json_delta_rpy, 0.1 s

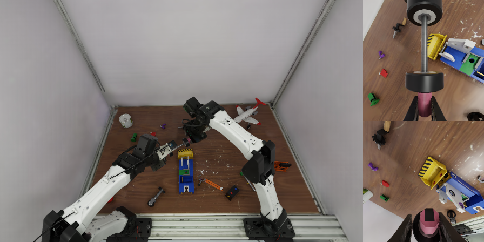R 351 24 183, 13 29 -95, -82 -51 -27, 38. L 269 152 169, 54 -34 -77, -80 -50 -34, 17. Camera -110 37 879, 64 3 -77, 1 -100 -4

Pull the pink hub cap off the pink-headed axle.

{"right": {"position": {"x": 0.3, "y": 0.3, "z": 0.9}, "rotation": {"roll": 0.1, "pitch": -0.2, "yaw": -0.1}, "grip": 0.35}, "left": {"grip": 0.00}}
